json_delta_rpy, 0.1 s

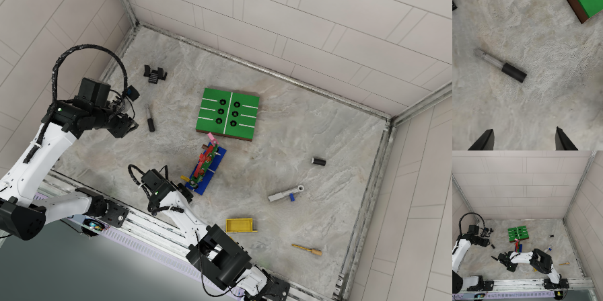R 130 51 24, 0 0 -100, -93 36 0, 31. L 299 282 189, 40 -15 -90, -35 -94 0, 49. Camera 128 -128 1012, 24 10 -97, 40 -92 0

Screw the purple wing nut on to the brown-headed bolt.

{"right": {"position": {"x": -1.2, "y": -3.4, "z": 10.1}, "rotation": {"roll": -0.7, "pitch": 0.4, "yaw": 0.2}, "grip": 0.00}, "left": {"position": {"x": 5.8, "y": -17.1, "z": -1.2}, "rotation": {"roll": -1.1, "pitch": -1.1, "yaw": -7.7}, "grip": 0.52}}
